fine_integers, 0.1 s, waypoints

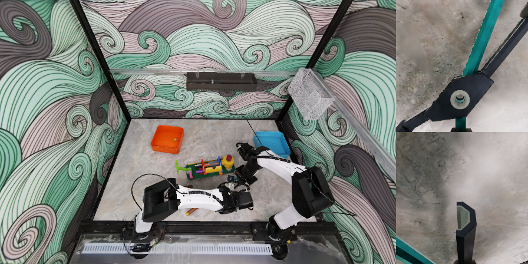R 210 -168 63, -16 22 -96, -81 -58 1, 7. L 133 -90 57, 42 -15 -89, -27 -96 4, 7. Camera -135 54 887, 65 0 -76, 1 -100 1
21011,-16838,6269,-26631,13742,3776,721,13342,-8995,5695,29379,-3860,6877,739

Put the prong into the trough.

21244,-16943,6262,-26712,13701,3507,482,13376,-9034,5719,29379,-3860,6876,2080
